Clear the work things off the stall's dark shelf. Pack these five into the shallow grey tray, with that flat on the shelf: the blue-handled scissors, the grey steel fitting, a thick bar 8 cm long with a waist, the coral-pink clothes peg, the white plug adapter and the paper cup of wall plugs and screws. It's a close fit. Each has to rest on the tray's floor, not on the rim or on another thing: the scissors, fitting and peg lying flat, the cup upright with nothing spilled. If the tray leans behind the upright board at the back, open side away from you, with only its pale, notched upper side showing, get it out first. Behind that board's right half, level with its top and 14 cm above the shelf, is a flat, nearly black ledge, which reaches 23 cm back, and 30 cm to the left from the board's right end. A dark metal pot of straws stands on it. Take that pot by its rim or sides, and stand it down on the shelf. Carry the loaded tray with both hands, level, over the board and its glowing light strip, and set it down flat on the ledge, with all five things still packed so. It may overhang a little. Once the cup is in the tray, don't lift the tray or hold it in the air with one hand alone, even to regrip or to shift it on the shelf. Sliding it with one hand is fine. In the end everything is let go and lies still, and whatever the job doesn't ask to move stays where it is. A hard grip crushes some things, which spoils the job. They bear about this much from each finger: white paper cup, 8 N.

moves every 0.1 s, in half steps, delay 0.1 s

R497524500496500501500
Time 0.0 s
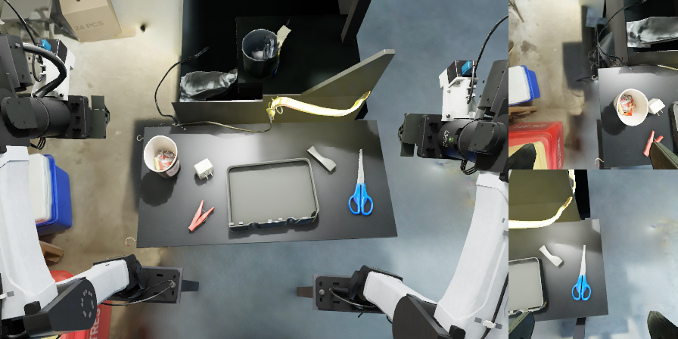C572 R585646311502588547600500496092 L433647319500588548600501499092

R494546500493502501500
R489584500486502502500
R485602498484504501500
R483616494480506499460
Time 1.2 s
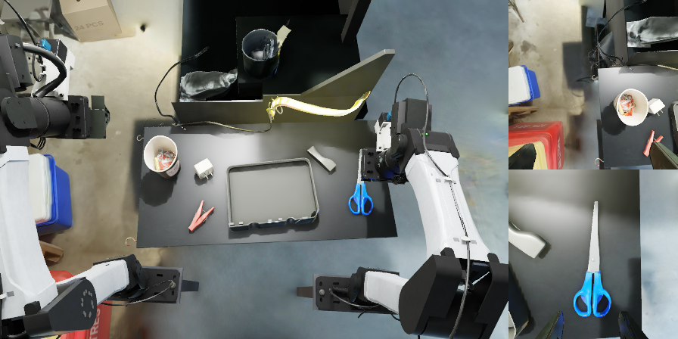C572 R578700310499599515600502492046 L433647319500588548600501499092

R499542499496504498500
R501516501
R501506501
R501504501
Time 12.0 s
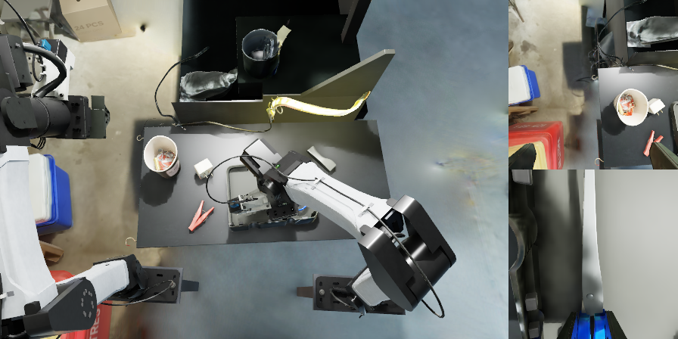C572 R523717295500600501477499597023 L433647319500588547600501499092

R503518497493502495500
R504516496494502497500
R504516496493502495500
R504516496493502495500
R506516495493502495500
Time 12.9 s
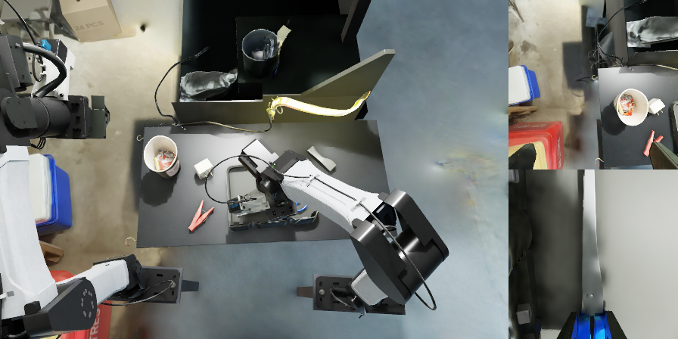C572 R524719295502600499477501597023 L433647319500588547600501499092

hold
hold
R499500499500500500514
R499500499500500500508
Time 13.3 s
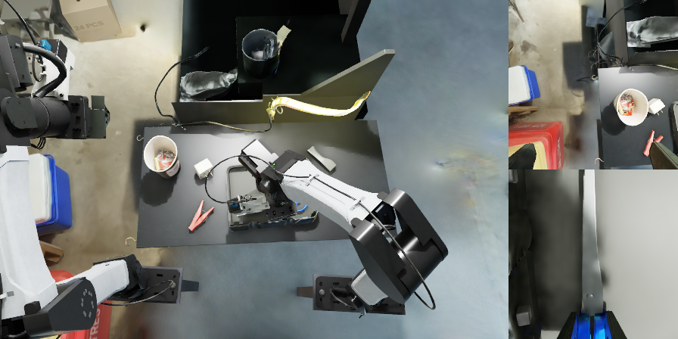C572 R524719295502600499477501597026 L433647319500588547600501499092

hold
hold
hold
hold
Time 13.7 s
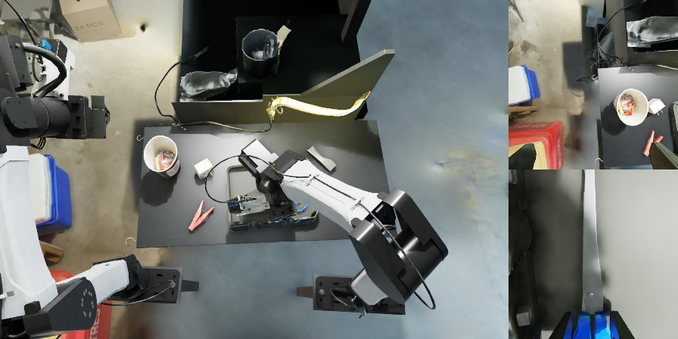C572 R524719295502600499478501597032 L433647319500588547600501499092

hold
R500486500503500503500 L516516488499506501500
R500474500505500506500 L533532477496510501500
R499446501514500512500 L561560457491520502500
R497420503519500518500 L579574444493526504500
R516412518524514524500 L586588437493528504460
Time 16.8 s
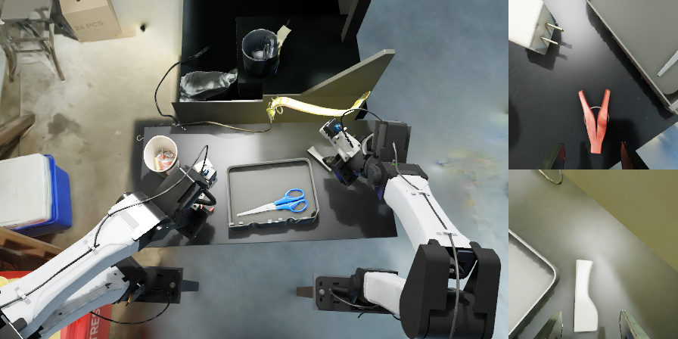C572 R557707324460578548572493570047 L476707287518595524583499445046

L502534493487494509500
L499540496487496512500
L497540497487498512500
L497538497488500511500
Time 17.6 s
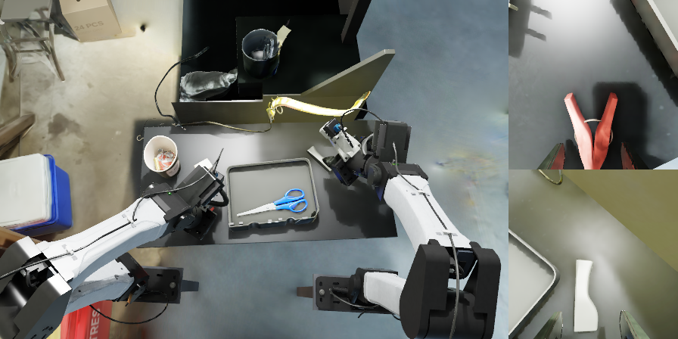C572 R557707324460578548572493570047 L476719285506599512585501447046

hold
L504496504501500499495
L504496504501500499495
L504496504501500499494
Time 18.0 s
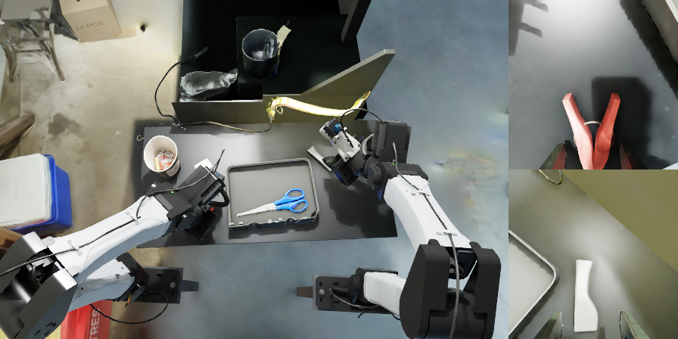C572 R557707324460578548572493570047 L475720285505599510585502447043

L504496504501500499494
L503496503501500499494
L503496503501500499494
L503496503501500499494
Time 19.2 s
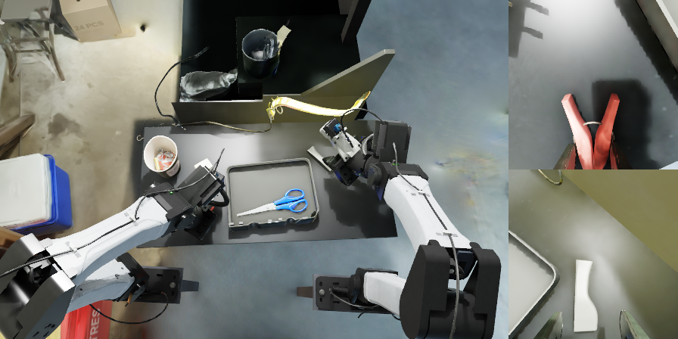C572 R557706325460578549572493570047 L476718286507599512585501447029

L503424503521496478500
L539428524509468483500
L576436547496440490500
L601456562485416492500
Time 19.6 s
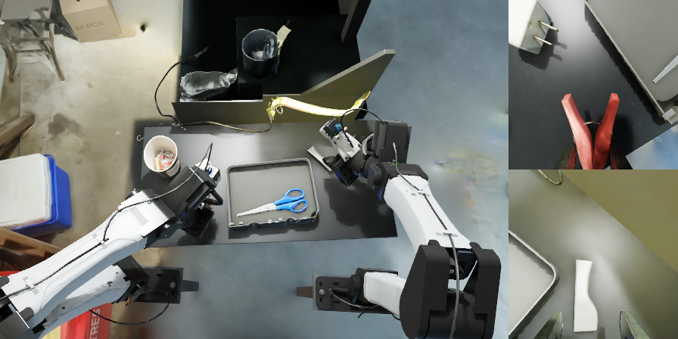C572 R557706325460578549572493570047 L481706289517596523588496452029

L599478564480402496500
L588496557483404496500
L580510554487410495500
L541526530492438500500
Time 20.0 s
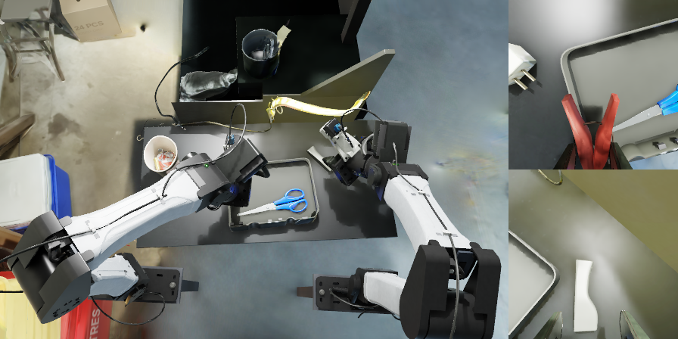C572 R557706325460578549572493570047 L501702301509597520600491497029

L514530512494462503500
L497520503497480503500
L497514503499490501500
L496512501500494503500
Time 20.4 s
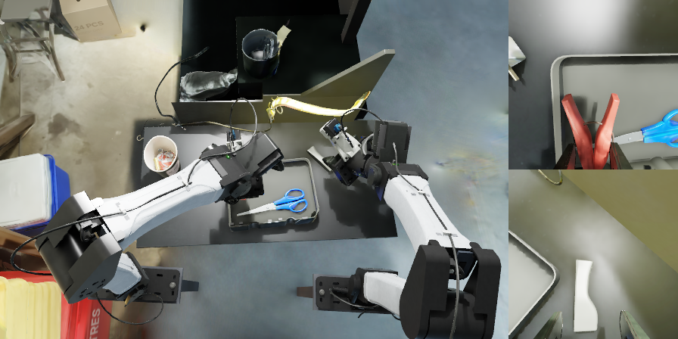C572 R557706325460578549572493570047 L504704302507598520599491512029

L494512500
L493512498
L493512498
L494512497
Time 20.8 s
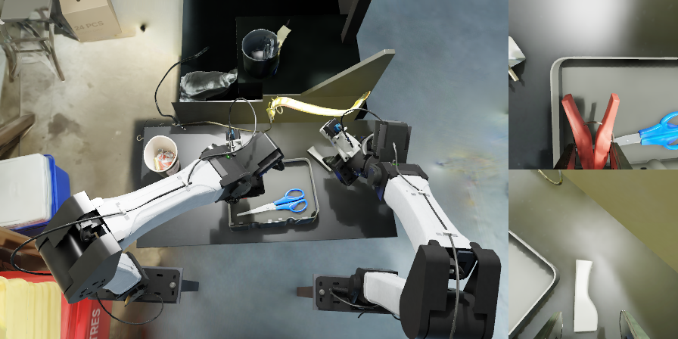C572 R557706325460578549572493570047 L504704303507598521598490514029

L494512497
L496508496
L496506496
L496506496
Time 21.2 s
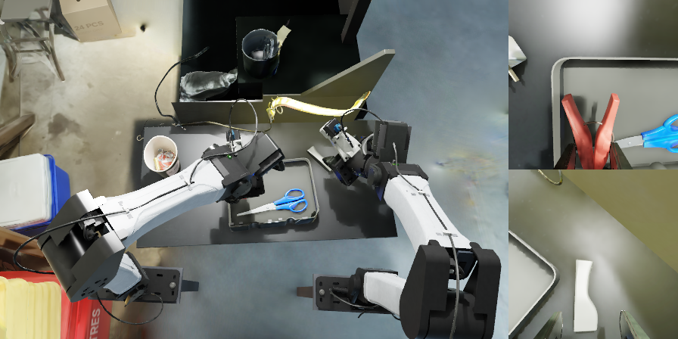C572 R557706325460578549572493570047 L504705303505598520599491515029

L494506497
L496504498
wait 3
L500510503497500503500
L498520507494498505500
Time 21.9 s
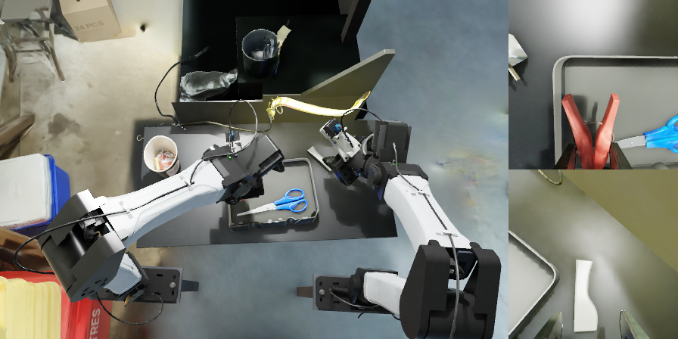C572 R557706325460578549572493569047 L503706302505598520599492515029

L500530508493498507500
L502530509494498505500
L505528509496500504500
L505526509496498504500
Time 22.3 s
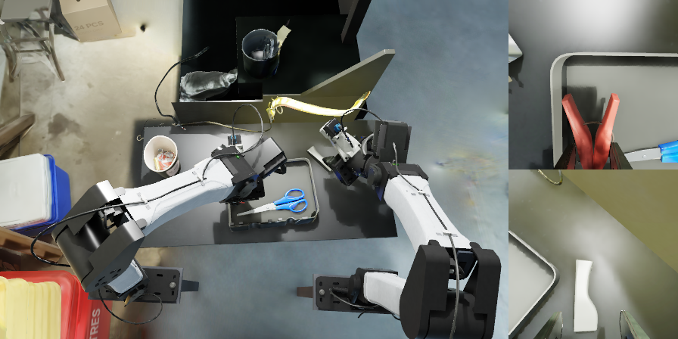C572 R557706325460578549572493569047 L503712302499599516599498515029

L504526507496498504500
L504524507497500503500
L505516509499498501500
L504510507
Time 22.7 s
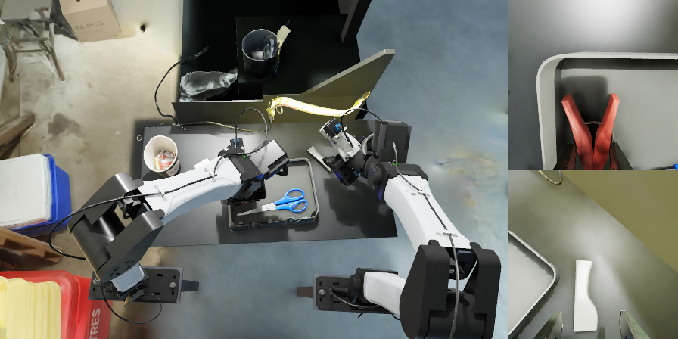C572 R557706325460578549572493569047 L503717302496599513599502515029

L504504507
L505498509
L504496507
L504494507
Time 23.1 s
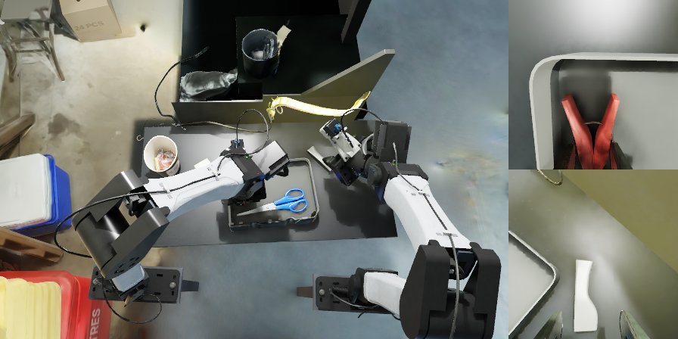C572 R557706325460578549572493569047 L503719302495599512599503515029

L504496507
L504496507
L504496507
L504496507
L504494507
L504494507
L504494507
L504496504
L503498503
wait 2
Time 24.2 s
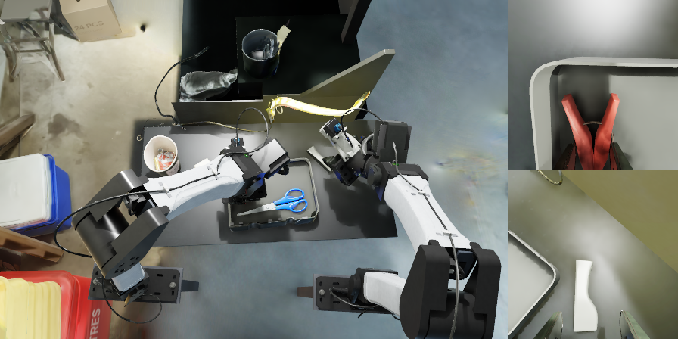C572 R557706325460578549572493569047 L503718303495599513599503516029

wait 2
L500500500499502501514
L500500500499502501507
hold
L497500497
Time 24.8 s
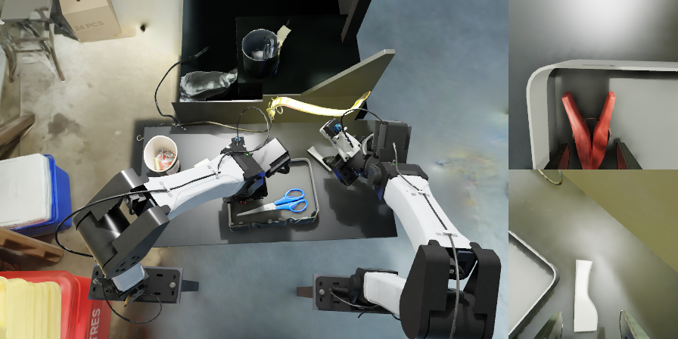C572 R557706325460578549572493569047 L504718303496599513599502516038

L496500496
L497500497
hold
L500488497502500496500
L501476499505500493500
L500452497508500488500
L501426499512500484500
R500508497497500500500 L489408497512494484500
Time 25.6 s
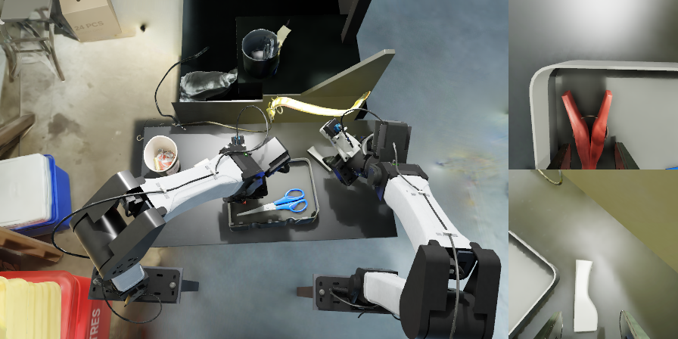C572 R557706325460578549572493569047 L504715304498599515599500516036

R502516496494500500500 L478406496509488486500
R502532493492500500500 L450406499503468492500
R503546492487500501500 L431402501500452494500
R503558489483500502500 L412402502500438497500
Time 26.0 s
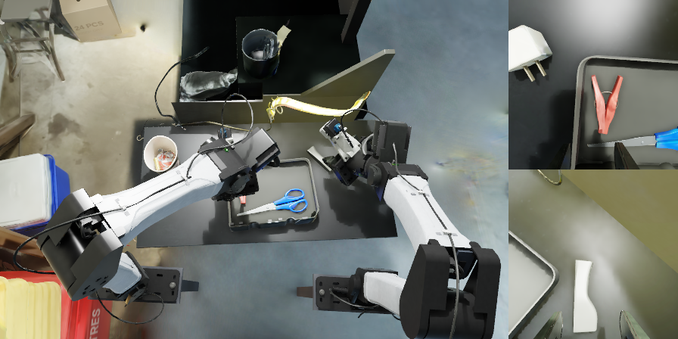C572 R557707325460578548572493569047 L497702302498599515597498524036

R502558490482500501500 L408406503501434499500
R499552493484498501500 L408418503506436500500
R497550494487498501500 L408430503508438503500
R497540494489498500500 L429448503508452503500
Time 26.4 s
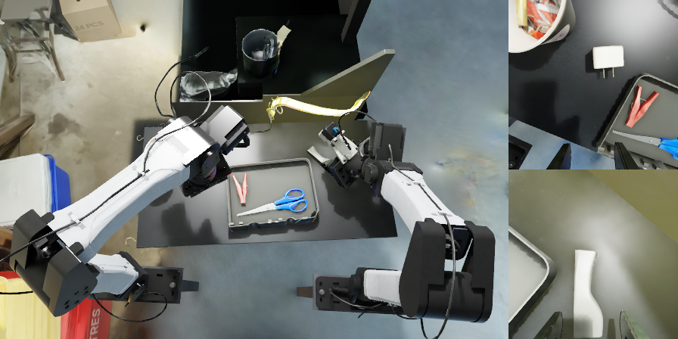C572 R557714324460581543572499569047 L481688302490599509585503553036

R498534491490498501500 L449462504510464502500
R499524493492498500500 L474478505508480500500
R497520494493498501500 L487484501507488499500
R497516494494498500500 L493486501507494499500
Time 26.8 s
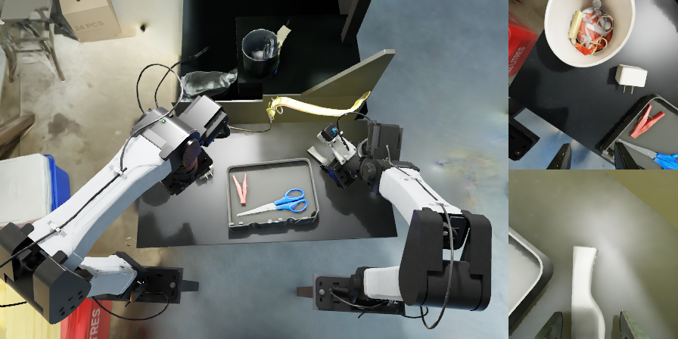C572 R557717324460582541572500569047 L473684303487599508574504567036

R497516494 L494486500507496499500
R497514494 L494486500507496499500
R497514494 L494486500507496499500
R499512496 L494488500504496499500
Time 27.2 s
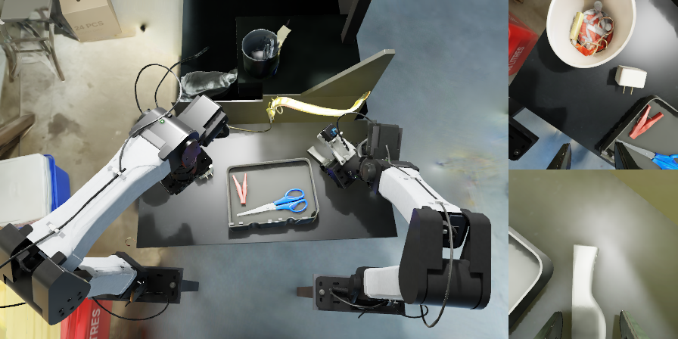C572 R557718324460582540572501569047 L473684303487599509574503568036

R497508497 L497494500
R499504499
hold
hold
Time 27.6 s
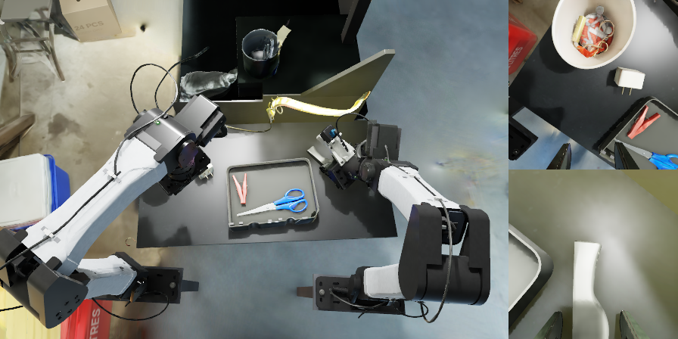C572 R557719323460583539572502569047 L472682303487599511573502569036

hold
R500500500500500500491
R500500500500500500491
R500500500500500500482
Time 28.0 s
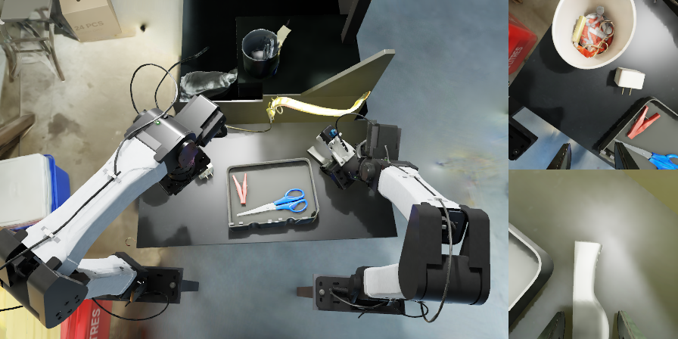C572 R557719323460583539572502570041 L472682303487599511573502569036

R500500500500500500482
R500500500500500500482
R500500500500500500488
R500500500500500500491
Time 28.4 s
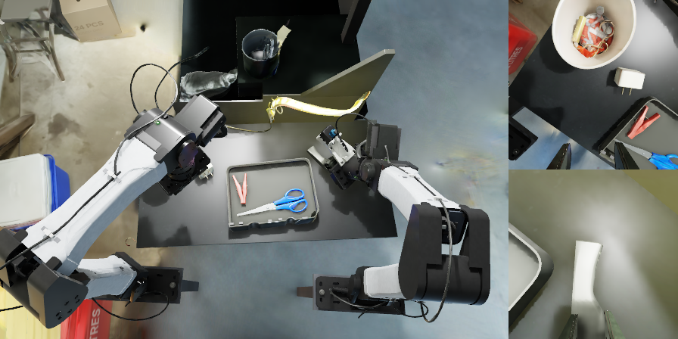C572 R557719323460583539572502570021 L472682303487599511573502569036

R500500500500500500491
R500500500500500500491
R500486500503500500490
R500474500507500499490
R499446501514500501490
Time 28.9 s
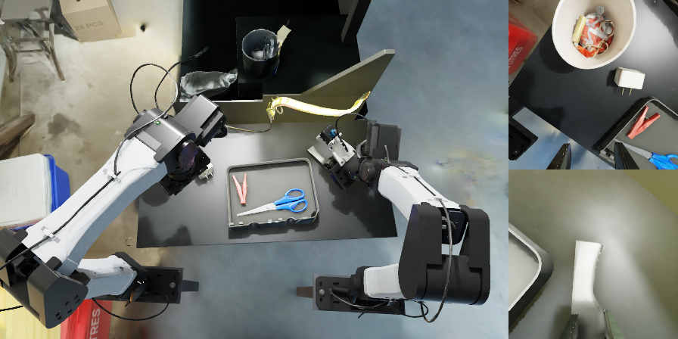C572 R557719323460583539572502570021 L472682303487599511573502569036

R500422503521500499490
R475408482517516501490
R451410458508530503490
R419432444500548508490
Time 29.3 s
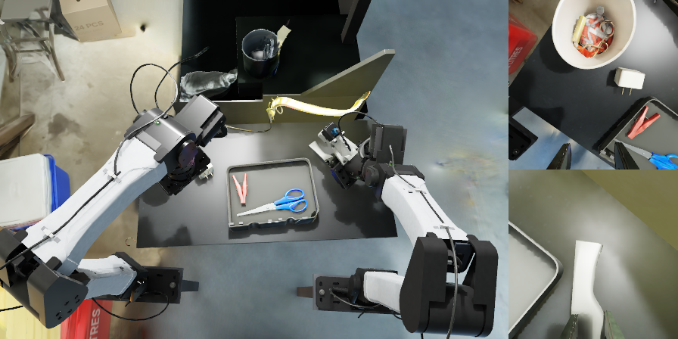C572 R555709321461580546572496569021 L472682303487599511573502569036

R406454445494564511490
R403480448488576514490
R408492457488586516490
R414496468494594517490
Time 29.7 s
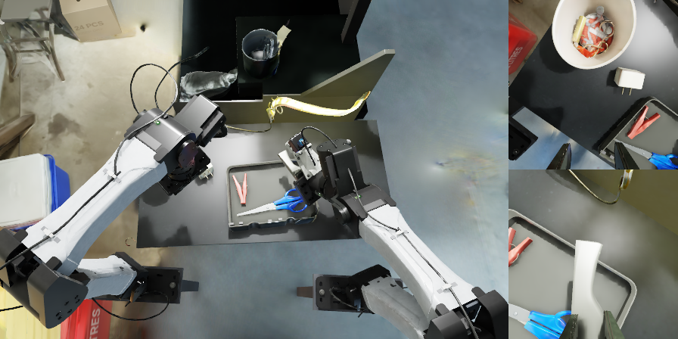C572 R533702310465580549581500558021 L472682303487599511573502569036

R413496479496596517490
R421492500505592517490
R426484514515584522490
R461486522516564520490
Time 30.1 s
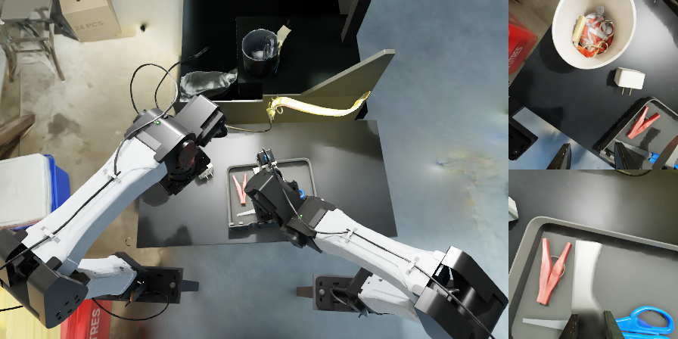C572 R515707301481584551596504529021 L472682303487599511573502569036

R488486525515544516490
R497478527515528513490
R498476524514520509490
R499478520511514506490
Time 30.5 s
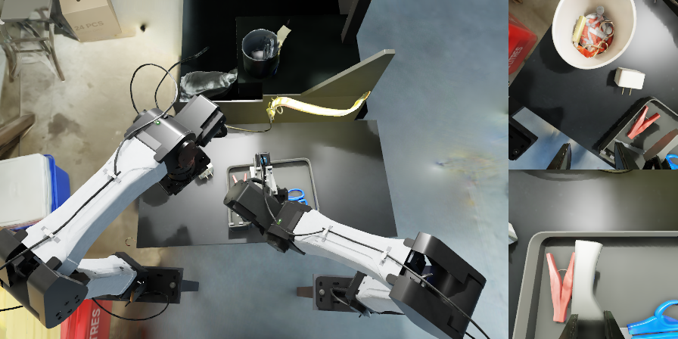C572 R512709302487581557599508512021 L472682303487599511573502569036

R501480518510512505490
R499478517510510505490
R498480515510508505490
R497480514508506503490
